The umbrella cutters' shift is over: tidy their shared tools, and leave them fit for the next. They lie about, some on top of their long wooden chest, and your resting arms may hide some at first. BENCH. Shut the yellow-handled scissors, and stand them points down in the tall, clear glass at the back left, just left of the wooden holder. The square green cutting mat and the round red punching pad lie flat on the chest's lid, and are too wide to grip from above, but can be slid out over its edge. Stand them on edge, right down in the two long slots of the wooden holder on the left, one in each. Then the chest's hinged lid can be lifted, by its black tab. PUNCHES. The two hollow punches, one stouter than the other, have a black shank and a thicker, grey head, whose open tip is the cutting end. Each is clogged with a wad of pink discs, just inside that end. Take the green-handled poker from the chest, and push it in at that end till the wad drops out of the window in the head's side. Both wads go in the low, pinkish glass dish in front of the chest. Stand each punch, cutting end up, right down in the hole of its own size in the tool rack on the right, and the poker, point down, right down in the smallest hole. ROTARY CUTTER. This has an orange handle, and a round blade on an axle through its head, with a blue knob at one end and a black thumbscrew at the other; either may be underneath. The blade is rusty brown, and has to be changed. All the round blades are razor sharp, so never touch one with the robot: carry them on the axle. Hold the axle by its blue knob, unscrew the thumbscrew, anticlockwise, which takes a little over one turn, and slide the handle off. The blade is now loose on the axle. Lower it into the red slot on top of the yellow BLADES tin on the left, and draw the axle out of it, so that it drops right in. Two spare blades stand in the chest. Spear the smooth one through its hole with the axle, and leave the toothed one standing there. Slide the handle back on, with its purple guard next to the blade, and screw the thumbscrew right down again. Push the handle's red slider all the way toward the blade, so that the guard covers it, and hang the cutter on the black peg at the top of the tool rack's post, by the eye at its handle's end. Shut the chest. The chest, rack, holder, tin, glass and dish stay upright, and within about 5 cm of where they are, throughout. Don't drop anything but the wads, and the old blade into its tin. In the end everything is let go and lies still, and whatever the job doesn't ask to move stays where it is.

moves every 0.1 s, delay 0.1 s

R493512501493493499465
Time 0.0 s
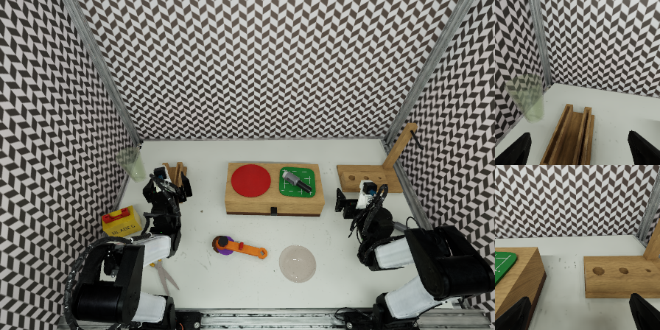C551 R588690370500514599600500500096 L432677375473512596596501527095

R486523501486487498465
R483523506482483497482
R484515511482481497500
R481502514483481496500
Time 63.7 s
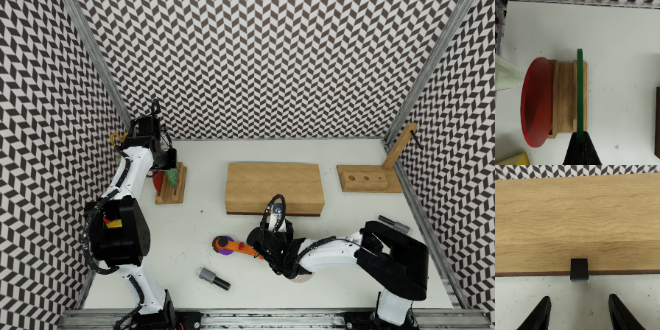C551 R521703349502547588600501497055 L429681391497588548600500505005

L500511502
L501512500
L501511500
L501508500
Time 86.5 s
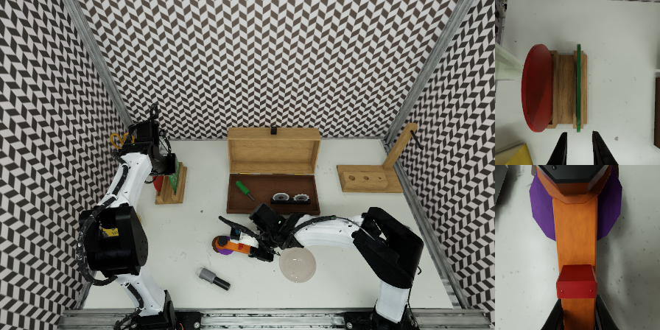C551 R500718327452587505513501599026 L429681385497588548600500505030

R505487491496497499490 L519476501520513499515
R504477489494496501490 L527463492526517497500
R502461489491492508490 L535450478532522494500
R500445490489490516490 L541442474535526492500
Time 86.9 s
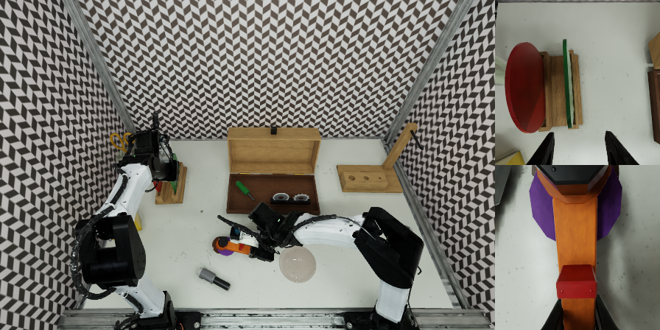C551 R501717325454589501512505599026 L433681382504582557600498496049

R501427501489489526490 L547446469535530489500
R501413510489489535490 L550452468533533487500
R507407516491489540490 L550456467531534486500
R512407516492489542490 L549458465531535485500
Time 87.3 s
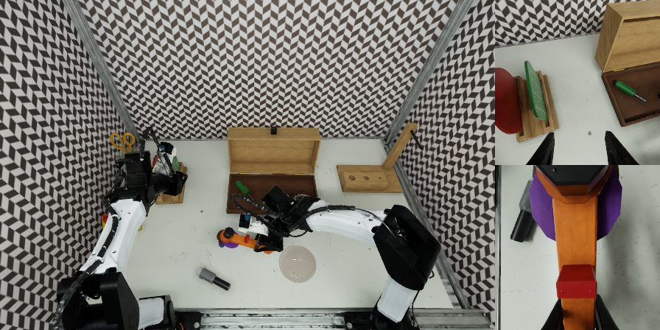C551 R506700329438577486506522597026 L447669368533559574593492465049

R516411512496489541490 L550456464531535485500
R518413510499490540490 L549455462531536485500
R517421507503491535490 L549454460531535485500
R516427506505493531490 L547455458531535486500
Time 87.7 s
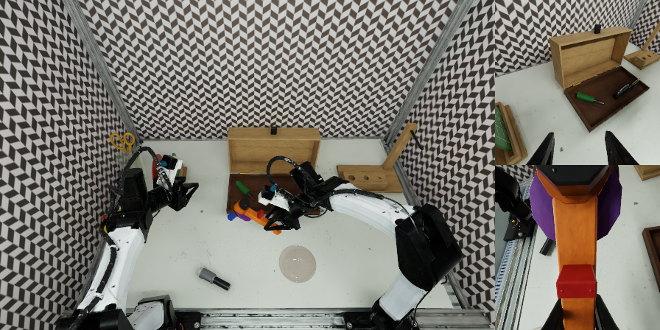C551 R513685336420557481499530595026 L458662358559537572580490440049

R512439502506494525490 L544460457529533487500
R509449499507495520490 L542462458527531488500
R504459496507495516490 L537468461524528489500
R501465495507495513490 L535473463521525491500
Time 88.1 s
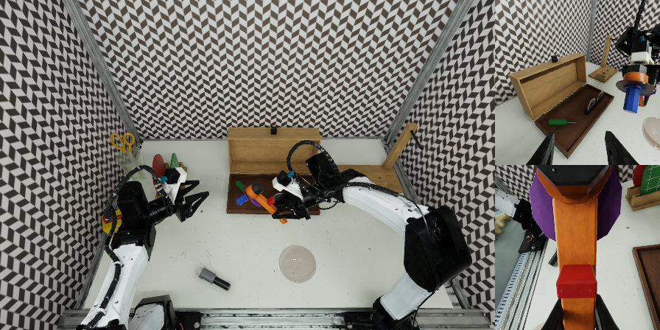C551 R517675339412543481494529595026 L469656348580512558559496419049

R500468495507496511490 L528476468518521492500
R500470496507496510490 L524479472516518493500
R500471497507497510490 L519484478512514494500
R500471497507497510490 L516488482510511495500
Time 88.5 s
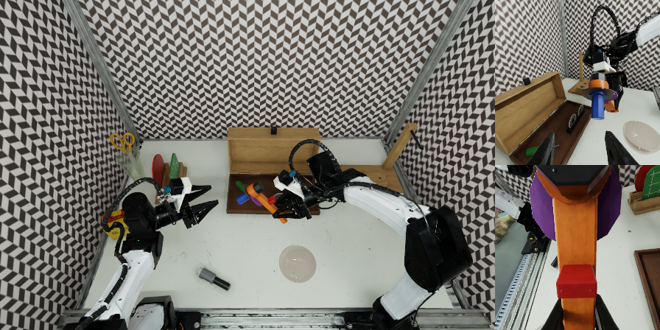C551 R517674339411541480492529595026 L477653341590498543543504410049

R500474498506497509490 L515490487508508496500
R499482499505498506490 L515492491506506497500
R499492500503499503490 L517494494504505498500
L518494497502503498500
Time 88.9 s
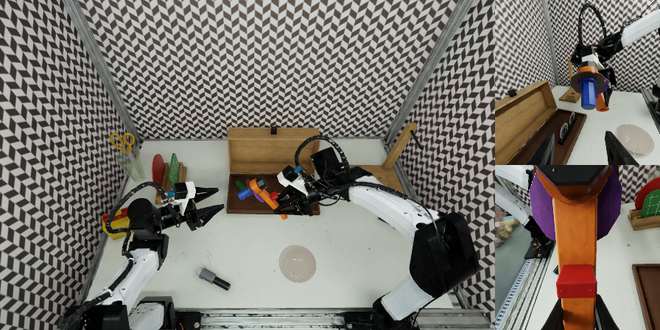C551 R517667338408535480487523596026 L482652338594493534534507406049

R500503500 L518494500502502498500
R501503500 L517492502
R501504499 L513491503503500499500
R501504499 L510488502504500499500
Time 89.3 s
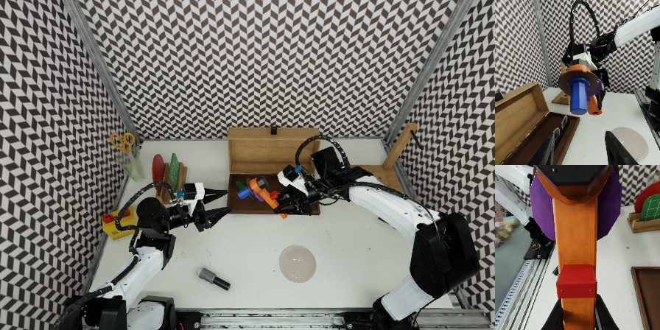C551 R517666339408534480487522597026 L488653337595493530530506405049

R501504499 L506489503504499499500
R501504499 L504490503503499499500
R501504499 L502490502503499499500
R501503500 L502490502503499499500
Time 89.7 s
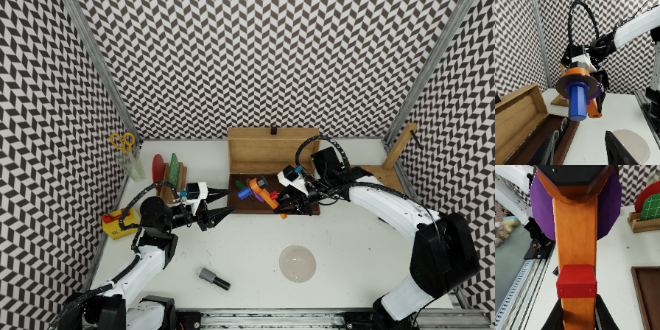C551 R517666338408534480487522597026 L489652337595492529530506405049

R500502500 L502490501503499499500
L502490501503499500500
L502491501503499500500
L501493500
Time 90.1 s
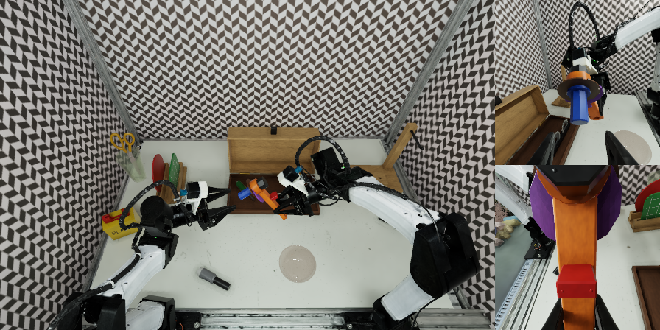C551 R517667338408534480487522597026 L490651338595492530530507405049

L500496499
hold
hold
hold
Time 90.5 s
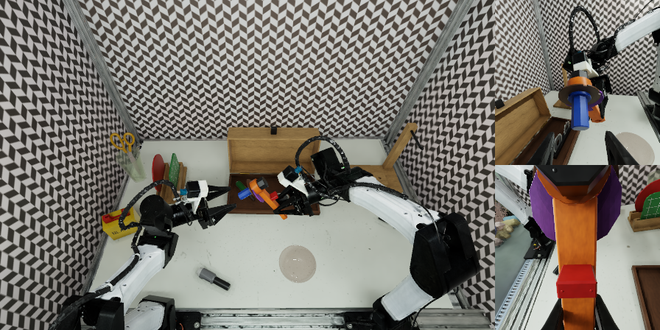C551 R517667338408534480487522597026 L490650337595491530531509405049

hold
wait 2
L502498503502499499500
L505496505503498498500
L511497507502499497500
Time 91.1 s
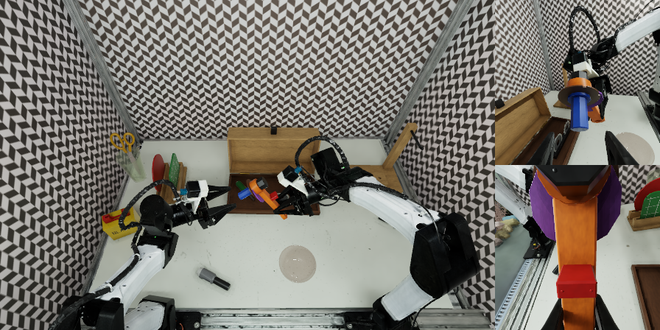C551 R517667338408535480488522597026 L490649338595491530531509405049

L516500508
L517501509
L515500508501499498500
L513497508
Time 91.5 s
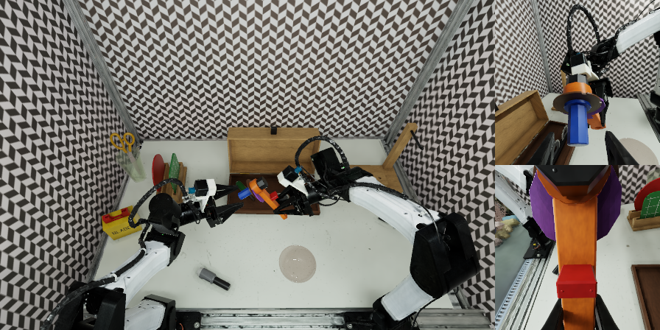C551 R517667338408535480488522597026 L496650339595490529530508405049

L512497506501500499500
L510497505
L508499504
L505502503
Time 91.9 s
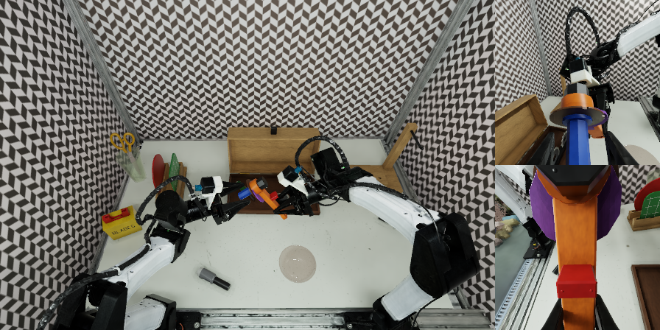C551 R517667338408535480488522597026 L499648340595488529530509405049

L503504503
L501504503
L501505503
L501505503
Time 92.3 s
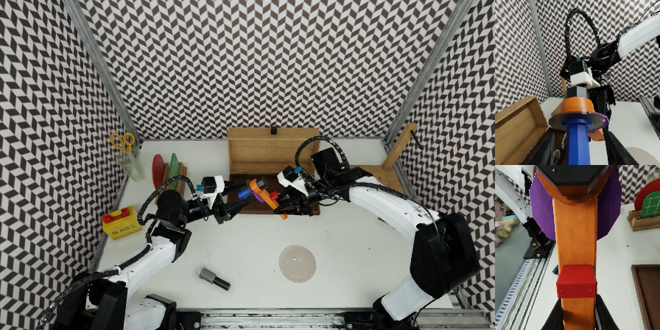C551 R517667338408535480488522597026 L500648340595488529530510405049

L501505503
L501504502
hold
hold
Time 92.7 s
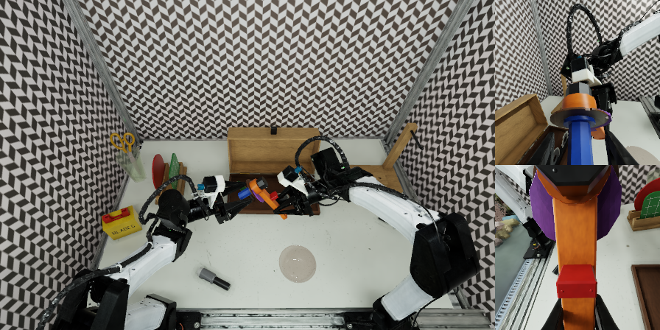C551 R517667338408535480488522597026 L500649341595489529530508405049

hold
L500500500501501500460
L500500500501501500460
L500499499501501500468
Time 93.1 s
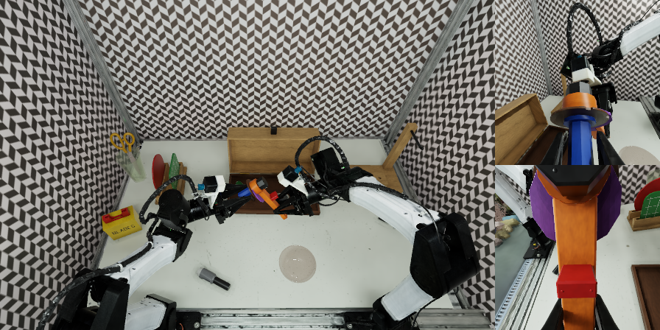C551 R517667339408535480488523597026 L500649341595489529530508405021

L500498499501500500480
L500498498501500500480
L500498499501500500480
L500498499
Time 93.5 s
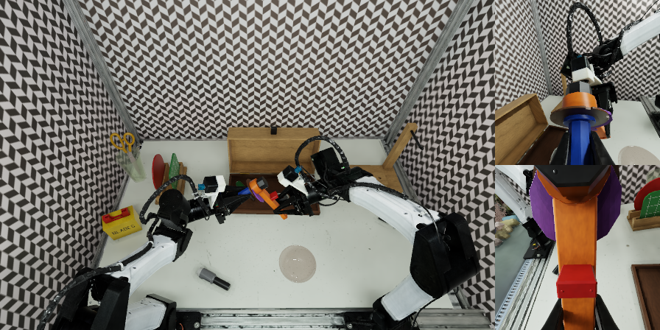C551 R517667339408535480488523597026 L500649341595489529530509405021

L500498499
L500498499
L500498499
L500498499
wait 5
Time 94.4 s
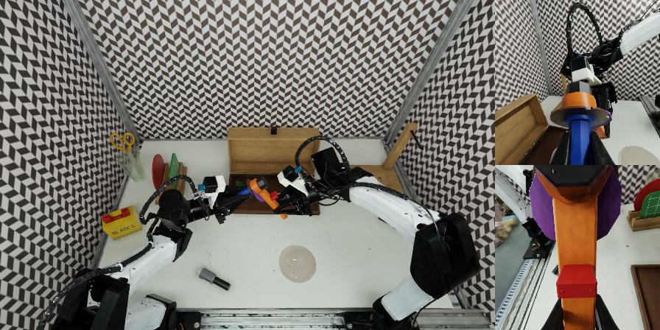C551 R517667339408535480488522597026 L500649341595489529530509405021

R500500500499500500536
R500501500499500500536
R500500500499500500529
hold
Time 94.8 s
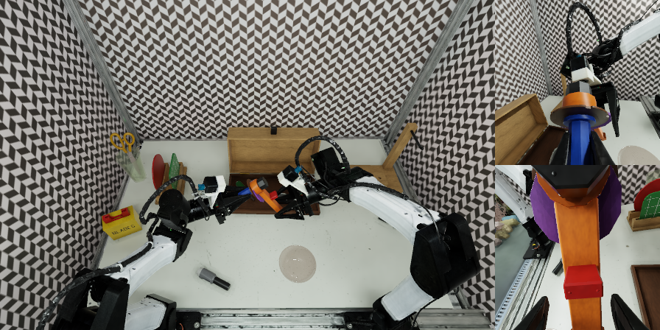C551 R517667339408535480488522597060 L500649341595489529530509405021

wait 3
R501501499
R501502497499499500500
R504502495498498499500
R508502493498497499500
R514499494498498499500 L500501499500501500490
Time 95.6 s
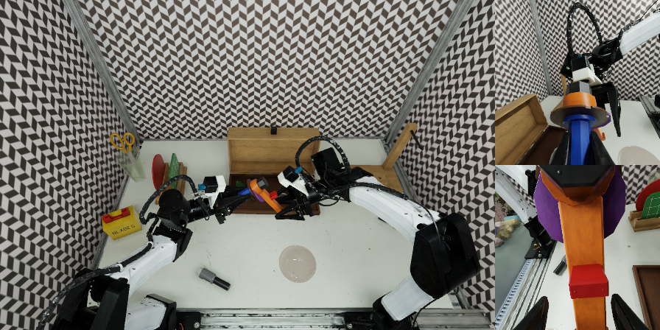C551 R517667338408534479486523596060 L500649341595489529530509405021

R520495498498498499500 L500502499
R524490506497502499500 L501507498499503503490
R526486511496504499500 L501513497498505505490
R527492508488509498500 L503523498496509509490
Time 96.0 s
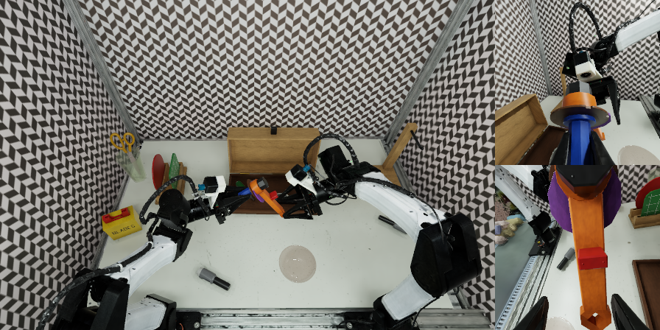C551 R523664338408535480487524596060 L500649340595490528529509405021

R527496504482513497500 L504532499494512513490
R526501492475517497500 L505537503492514516490
R525501481470520497500 L504541506491515517490
R520498480466520499500 L503540504490515517490
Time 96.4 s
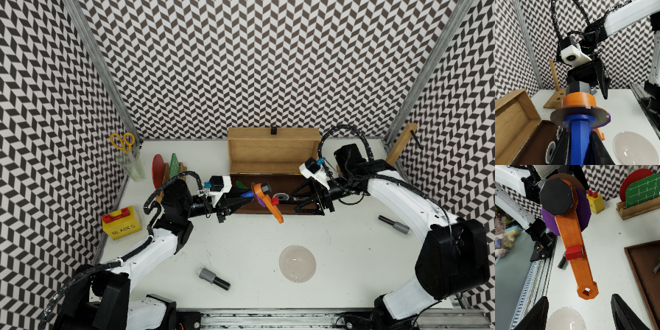C551 R532663339407534487502538592060 L502653341598500519519512402021

R515497487465520501500 L502540501490515516490
R508498499462519503500 L502537497490515515490
R503501505460517505500 L501535495490515514490
R499499512459516507500 L501533494490514512490
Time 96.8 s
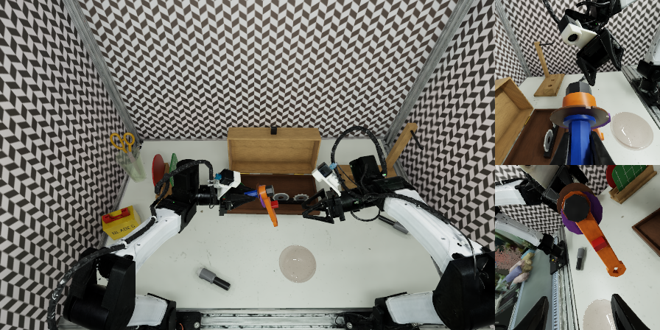C551 R537662334405531495518566573060 L504659345598516508506511401021

R498498515459515508500 L500531492490514511490
R498496516459515509500 L501528492490514510490
R498494517460515509500 L502524494490513509490
R497493515461514510500 L502520494490512507490
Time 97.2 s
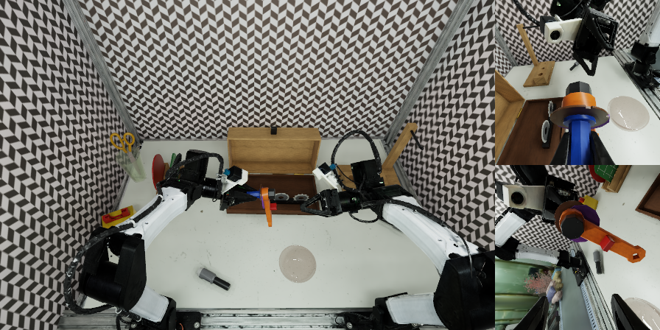C551 R536664337403522498521593531060 L506665349596529496493510401021

R496492515462514510500 L501518495490510505490
R497493514462514509500 L501517494490507504490
R497493514462514509500 L501515494491505503490
R497494513464514509500 L500512492491504501490
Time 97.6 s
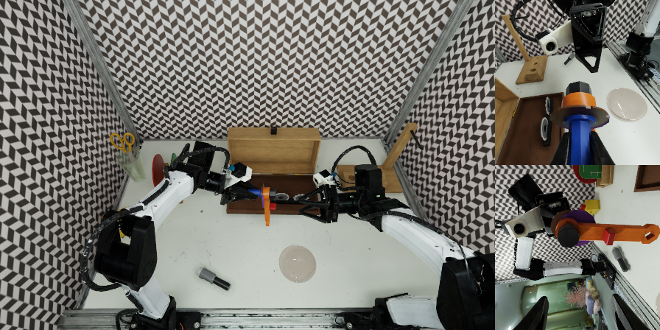C551 R536664339401515504514598488060 L506667350594534490487509401021

R497497513465515508500 L501510492491503500490
R496498513469514507500 L500509492491503500490
R496497514473514506500 L501509492491502500490
R496496514480512505500 L501509493491502499490
